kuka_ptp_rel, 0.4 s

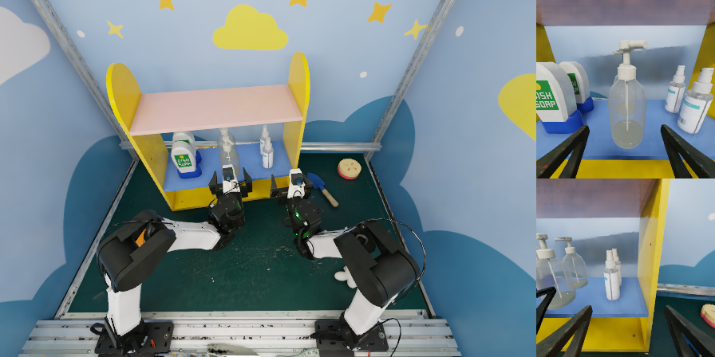R joints 29 101 36 72 18 -2, 430 -136 219, 98 17 11, 17 -98 0, 92. L joints -45 116 59 66 -54 6, 447 62 219, 98 18 9, 18 -98 1, 92. Camera -52 -56 800, 63 -2 -78, -1 -100 2

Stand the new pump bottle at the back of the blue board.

END
